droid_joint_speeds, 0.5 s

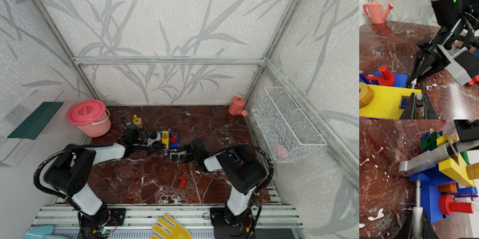R joints 29 105 33 39 -23 -70, 331 -47 32, 49 72 -50, 70 2 71, 12. L joints -21 102 47 16 58 30, 318 32 105, 9 -94 -33, -99 -11 6, 9. Camera -53 -57 797, 64 0 -77, 0 -100 0

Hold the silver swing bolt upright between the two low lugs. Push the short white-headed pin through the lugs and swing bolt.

[0.00, 0.00, 0.00, 0.00, 0.00, 0.00, 1.00, 0.01, 0.01, 0.01, -0.01, 0.01, 0.00, 1.00]
